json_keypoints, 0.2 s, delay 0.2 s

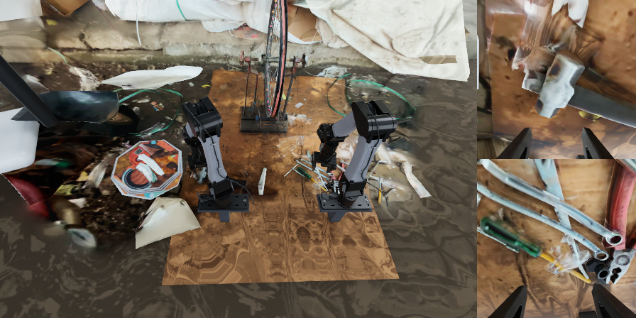R 216 -214 86, -2 0 -100, -18 -98 0, 66. L 210 368 85, -5 -2 -100, 22 -98 1, 52. Camera -496 191 1057, 62 0 -78, 0 -100 0
{"right": {"points": [218.2, -213.8, 205.6, 223.5, -171.1, 85.6, 207.8, -255.9, 85.7]}, "left": {"points": [215.8, 370.5, 205.2, 217.9, 332.4, 85.9, 202.2, 402.9, 84.9]}}

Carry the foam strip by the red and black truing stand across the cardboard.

{"right": {"points": [216.3, -272.1, 209.9, 219.8, -229.6, 89.7, 212.1, -315.7, 90.1]}, "left": {"points": [216.6, 320.2, 212.6, 222.1, 284.5, 92.7, 210.7, 355.2, 92.5]}}
